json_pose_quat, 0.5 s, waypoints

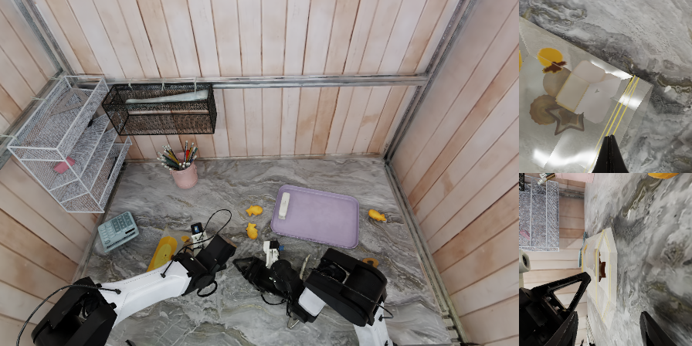R 267 42 45, 51 81 -29, -5 -31 -95, 57. L 299 143 57, 59 13 -80, 28 -96 5, 0. Camera -61 -26 894, 64 0 -77, -2 -100 -2
{"right": {"position": [0.267, 0.042, 0.045], "rotation": [0.561, -0.784, 0.177, -0.200], "gripper": 0.057}, "left": {"position": [0.299, 0.143, 0.057], "rotation": [0.020, -0.937, -0.141, -0.319], "gripper": 0.000}}

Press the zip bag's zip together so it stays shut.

{"right": {"position": [0.267, 0.042, 0.046], "gripper": 0.058}, "left": {"position": [0.292, 0.146, 0.032], "rotation": [0.040, -0.946, -0.126, -0.297]}}
